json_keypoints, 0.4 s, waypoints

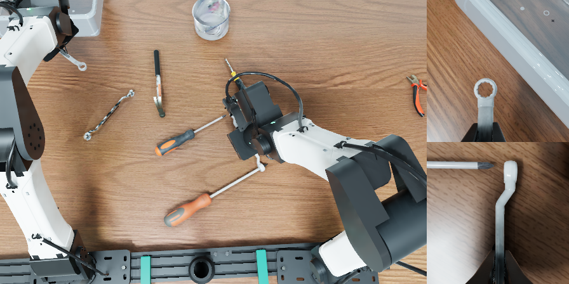R 291 -94 17, 34 21 -92, 51 -86 0, 8. L 507 364 96, 40 51 -76, 79 -61 1, 10. Camera -19 -32 841, 34 1 -94, -1 -100 -2
{"right": {"points": [251.2, -118.3, 127.5, 284.2, -81.6, 17.3, 298.7, -105.7, 17.2]}, "left": {"points": [458.9, 302.2, 186.9, 518.7, 354.6, 95.8, 494.9, 372.8, 95.6]}}

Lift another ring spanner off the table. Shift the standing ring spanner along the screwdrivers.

{"right": {"points": [257.1, -116.6, 129.7, 291.3, -82.7, 19.3, 301.7, -99.8, 19.1]}, "left": {"points": [458.9, 302.2, 187.0, 514.8, 357.6, 95.8, 498.9, 369.8, 95.7]}}
